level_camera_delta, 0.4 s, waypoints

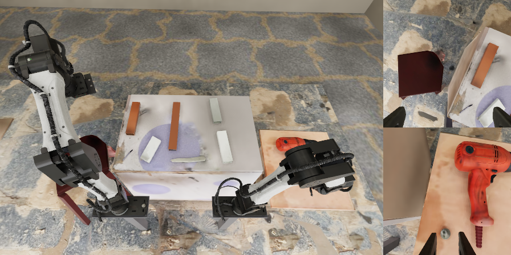R 470 861 348, -4 76 65, 99 -5 12, 24. L -388 550 492, -18 89 43, 92 0 39, 94. Camera 1007, 1 84 55, 100 -2 0

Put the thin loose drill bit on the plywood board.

R463450527501504510499 L501500499500500499500
